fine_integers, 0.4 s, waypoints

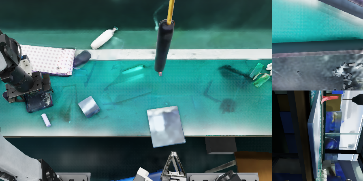R 85 -104 10, 99 -8 -8, 7 -1 100, 58. L 291 344 15, -1 -4 -100, 31 -95 3, 92. Camera 3 -2 720, 40 1 -92, 0 -100 -1
8527,-10430,1034,13073,11975,11140,5768,29068,34371,1463,30688,4915,-180,9227

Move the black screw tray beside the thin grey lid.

8526,-10426,1034,13074,11979,11151,5644,28987,34791,1422,30915,5261,-252,9272
